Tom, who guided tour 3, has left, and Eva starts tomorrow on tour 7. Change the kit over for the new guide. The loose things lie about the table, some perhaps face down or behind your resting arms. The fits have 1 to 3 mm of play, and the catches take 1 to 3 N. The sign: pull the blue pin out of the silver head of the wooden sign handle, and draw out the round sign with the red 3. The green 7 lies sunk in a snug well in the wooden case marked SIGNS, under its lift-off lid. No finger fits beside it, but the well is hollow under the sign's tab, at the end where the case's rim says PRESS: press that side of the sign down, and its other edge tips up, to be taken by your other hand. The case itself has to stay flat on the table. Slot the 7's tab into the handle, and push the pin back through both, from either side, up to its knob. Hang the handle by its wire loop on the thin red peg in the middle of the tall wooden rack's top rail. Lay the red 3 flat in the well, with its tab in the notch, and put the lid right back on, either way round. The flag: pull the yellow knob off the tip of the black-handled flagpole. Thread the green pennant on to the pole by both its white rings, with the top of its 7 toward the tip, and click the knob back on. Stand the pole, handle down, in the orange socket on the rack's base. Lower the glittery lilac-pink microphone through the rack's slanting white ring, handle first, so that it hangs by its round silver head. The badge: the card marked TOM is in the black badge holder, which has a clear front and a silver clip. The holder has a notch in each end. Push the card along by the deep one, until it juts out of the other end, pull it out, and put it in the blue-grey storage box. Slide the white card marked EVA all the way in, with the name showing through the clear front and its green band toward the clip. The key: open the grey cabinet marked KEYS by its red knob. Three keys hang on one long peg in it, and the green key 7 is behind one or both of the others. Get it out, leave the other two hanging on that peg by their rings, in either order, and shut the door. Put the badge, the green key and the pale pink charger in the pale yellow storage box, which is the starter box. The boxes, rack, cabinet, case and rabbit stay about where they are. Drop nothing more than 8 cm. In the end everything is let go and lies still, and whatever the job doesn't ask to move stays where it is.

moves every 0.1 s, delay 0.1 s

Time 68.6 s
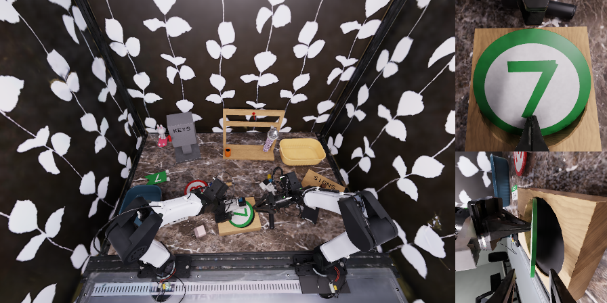C550 R532699334410541486540591509036 L509709332554584509515501401000

R485505507500503501500 L497505499
R482504508501503502500 L497505499
R482506504499503501500 L497505499
R482509501498502500500 L497505499
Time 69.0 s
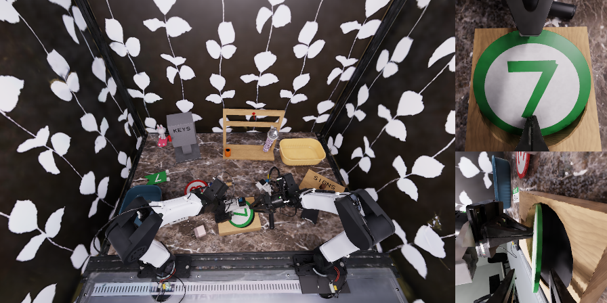C550 R527700334409540487539592510036 L509709332554584509515501401000

R489509499497501498500 L497505499
R495509499496501498500 L497505499
R499507501497501498500 L497505499
R500506501497501499500 L497505499
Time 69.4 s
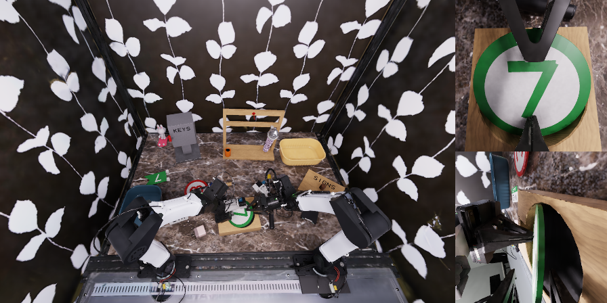C550 R525701333410540486540591509036 L509709332554584509515501401000

R499506501497501499500 L497505499
R499505501497501499500 L497505499
R499505501 L497505499
R499505501 L497505499
R499504501 L497505499
R499501501 L497505499
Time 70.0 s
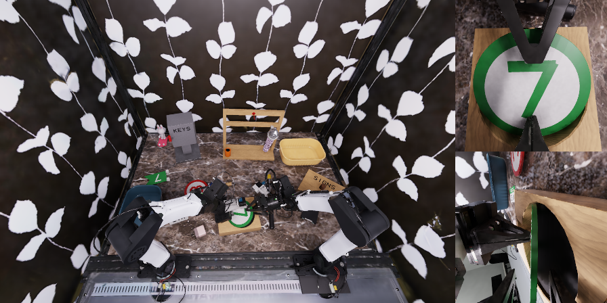C550 R525703333410541486541591506036 L509709332554584508515500401000

L497505499
L497505499
L497505499
R500500500501500500464 L497505499
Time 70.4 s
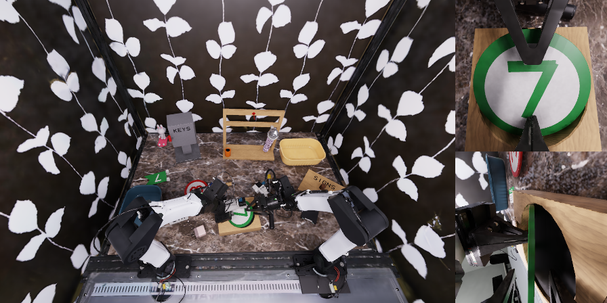C550 R525703333410541486541591506036 L509709332554584508515500401000

R500500500501500500464 L497505499
R500500500501500500484 L497505499
R500500500500500500494 L497505499
R500500500500500500494 L497505499
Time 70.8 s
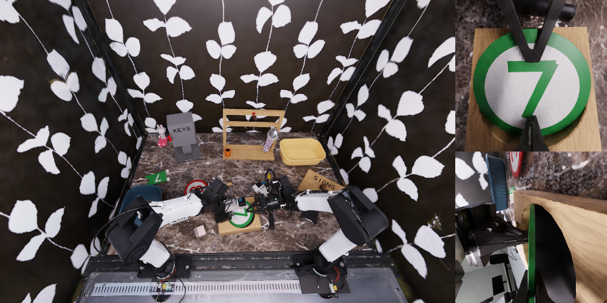C550 R525703334410541486541591506006 L509709332554584508515500401000

R500500500500500500494 L497505499
L497505499
L497505499
L497505499
L497505499
L497505499
L497505499
L497505499
L497505499
L495495497498499503500
L493485495497499504500
L474476485493500507500
L457466477490500509500
L452452482495501504500
L454446485499504500500
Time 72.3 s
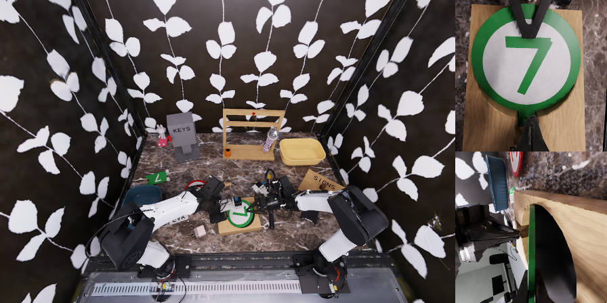C550 R525703334410541486541591506006 L498703329547588505519495402000

L476457494504505496500
L496468502506505494500
L506481501505505494500
L508485501504505495500
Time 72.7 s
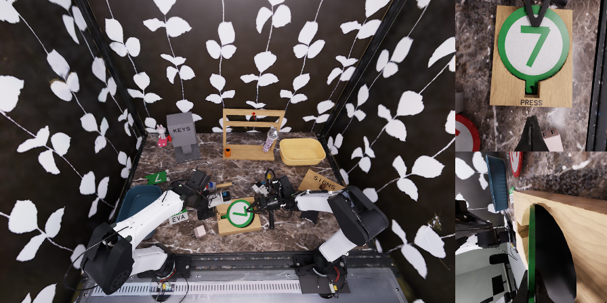C550 R525703334410541486541591506006 L491695329549587507520497402000

L508485501503504495500
L507485501503504495500
L507485501503503495500
L507486501503503496500
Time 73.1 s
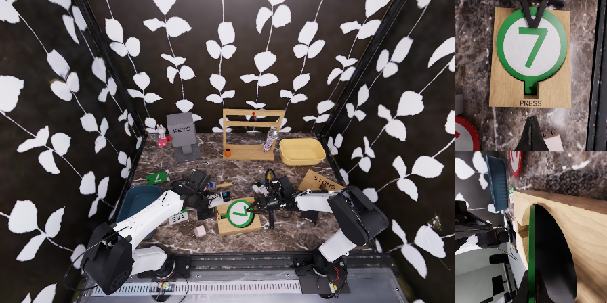C550 R525703334410541486541591506006 L491694329550587507518497402000

L506487501503503496500
L504489501503502497500
L502494499
L500497499
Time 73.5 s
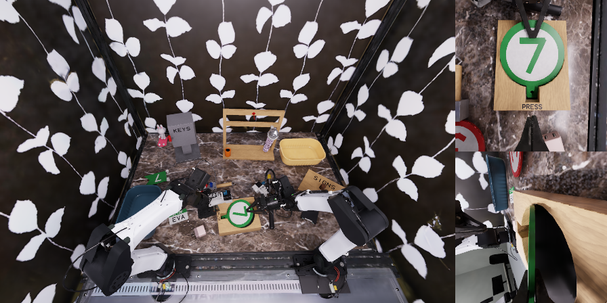C550 R525703334410541486541591506006 L493691330553584509516500401000

hold
hold
hold
L484494510499488500500
L469488521500475499500
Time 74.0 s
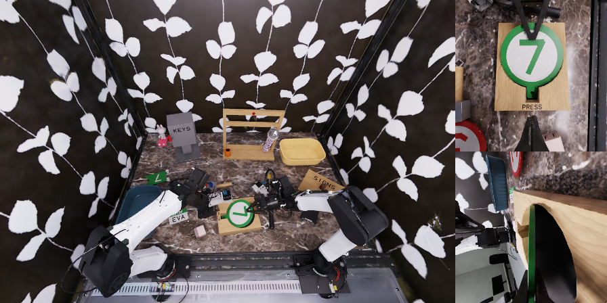C550 R525703334410541486541591506006 L493691330553584509516500401000

L457482530499464498500
L452481533499459498500
R502492500 L451483532496456498500
R503485499 L450485533495455498500
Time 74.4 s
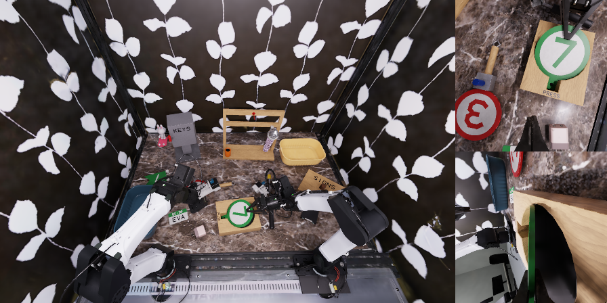C550 R525703334410541486541591506006 L479684339549582529552499414000

R505477497497500498494 L449484533497456499500
R506472494495499498494 L448484533499458500500
R505466495496498500494 L464490522501473502500
R505464495498498501494 L479495512502487503500
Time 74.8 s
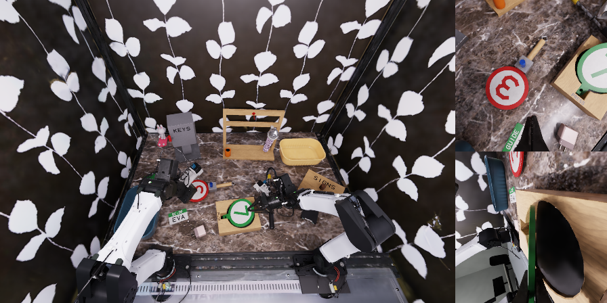C550 R527698333411544486544590503006 L465678348536581546581497441000

R502469498501498503494 L490500505501495503500
R499475501504498505494 L493501504501497503500
R497482502504497505494 L495501503501497502500
R497485502503497505494 L495500503501497502500
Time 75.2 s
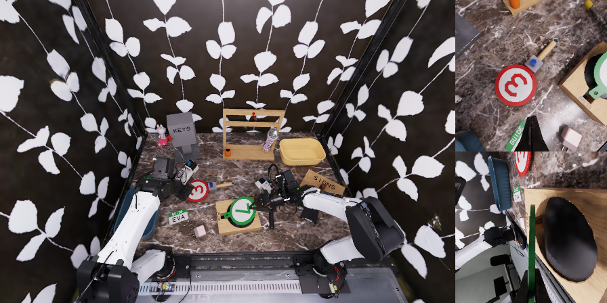C550 R527693333412545486545589503006 L464678348535581546582498442000

R497484502503498505494 L495500504501497502500
R497485502503498505494 L495501504501497502500
R497485502503498505494 L496500503501498502500
R497485502503498505494 L497500503
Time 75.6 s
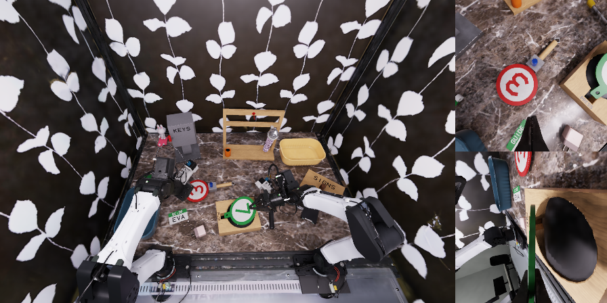C550 R527693333412545486545589503006 L463678348533582547582499443000

R497485502503498505494 L498500503
R498488502503498504494 L499500502
R499492501502499502494 L500499502
R500497500
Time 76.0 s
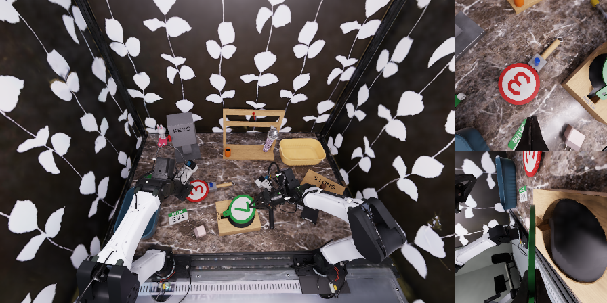C550 R526689334410541486541591506006 L462678349532582547583500444000

hold
hold
hold
hold
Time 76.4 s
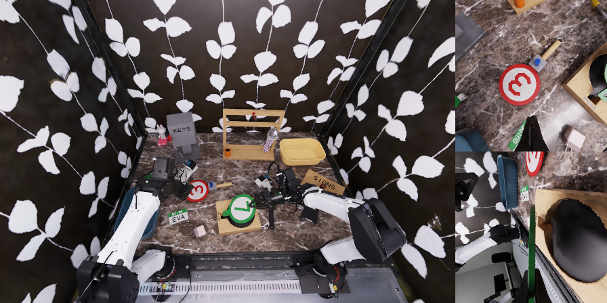C550 R527689333410541485541591506006 L463678349532582548583500444000

R480471520506518513494
R461440538513536527494
R460451536517546524494
R464468534516552519494
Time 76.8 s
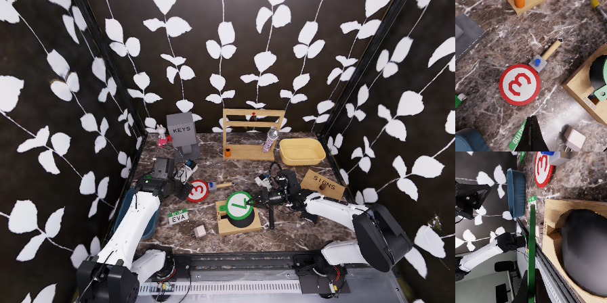C550 R520683335406533502533594507006 L463678349532582548583500444000

R468490515512544512494
R473504500509533507494
R482511496507518505494
R488520493504508502494
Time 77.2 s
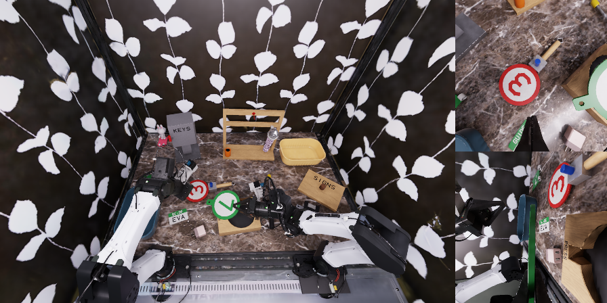C550 R507685329407527525530595510006 L463678349532582548583500444000

R496522497502504502494
R498518500502503503494
R500520501502503502494
R502525501500503500494
